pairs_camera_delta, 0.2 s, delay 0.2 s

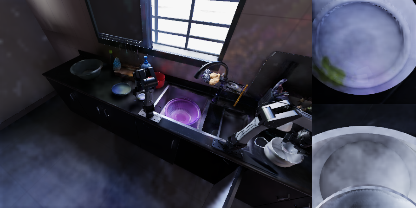R 826 266 787, 16 56 82, 67 55 -50, 78. L -132 -70 1183, 2 71 71, 100 -5 3, 92. Camera 1068, -1 -69 -73

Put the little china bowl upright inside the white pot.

R: position x=-3 y=+36 z=+39 rotation rx=+0.0 ry=-0.6 rz=-0.1 grip=-7 | L: position x=-4 y=+24 z=+21 rotation rx=+1.0 ry=-0.1 rz=+0.9 grip=+1
